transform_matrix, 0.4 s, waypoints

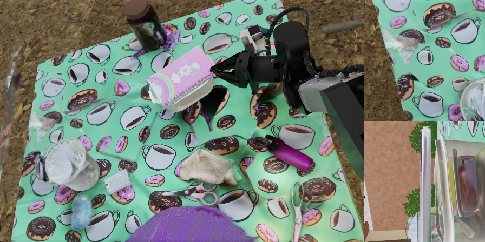R 476 8 84, 8 99 -7, -1 -7 -100, 5. L 278 449 310, 47 1 -88, -1 -100 -1, 93. Camera -1 -204 724, 45 35 -82, 17 -94 -30
right matrix: 0.997 -0.008 0.076 0.476 -0.076 -0.070 0.995 0.008 -0.003 -0.998 -0.070 0.084; gripper: 0.005
left matrix: 0.884 -0.005 0.467 0.278 -0.010 -1.000 0.007 0.449 0.467 -0.011 -0.884 0.310; gripper: 0.093

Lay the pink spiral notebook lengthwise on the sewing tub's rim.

right matrix: 0.997 -0.008 0.077 0.478 -0.078 -0.070 0.994 0.006 -0.003 -0.997 -0.071 0.067; gripper: 0.000
